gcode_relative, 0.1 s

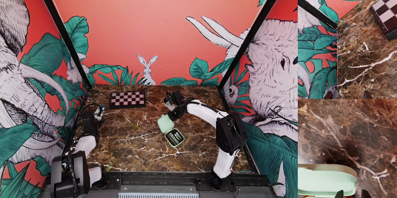R 368 -98 91, 25 17 -95, 58 -82 0, 19. L 352 397 139, 85 28 -44, -7 -77 -64, 34. Camera -121 55 880, 63 0 -78, 1 -100 1

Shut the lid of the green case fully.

T1 G91 G1 X0.8 Y0.2 Z-1.0 A0.0 B0.1 C0.0 S20.4
T2 G91 G1 X0.0 Y0.0 Z0.0 A0.0 B0.0 C0.0 S34.1
